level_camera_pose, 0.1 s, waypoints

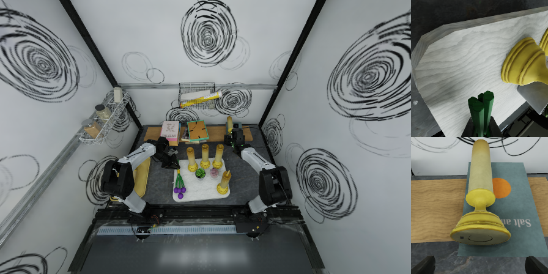R 196 700 566, 2 58 82, 100 0 -3, 90. L -178 766 367, 59 79 -17, 81 -58 8, 12. Camera 885, 0 78 63, 100 0 0
R549675391502558582600500497090 L455691342559579483581442508012

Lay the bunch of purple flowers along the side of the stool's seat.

R549679399503556583600500496090 L456696342559579483581442509000
